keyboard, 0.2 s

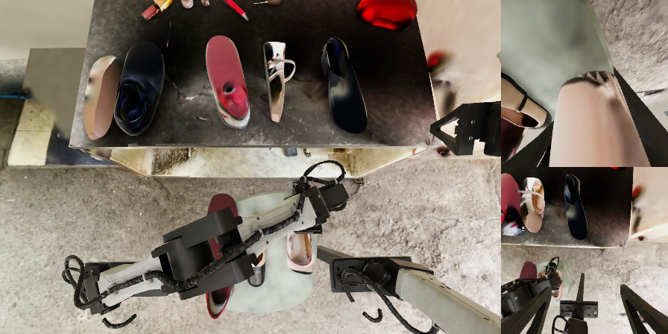R 345 333 145, -4 91 42, 100 2 6, 93. L 150 706 -19, 13 94 -30, 99 -14 2, 64. Camera 638, 1 97 23, 100 -1 0

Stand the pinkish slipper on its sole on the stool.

L> a1 f12 x28
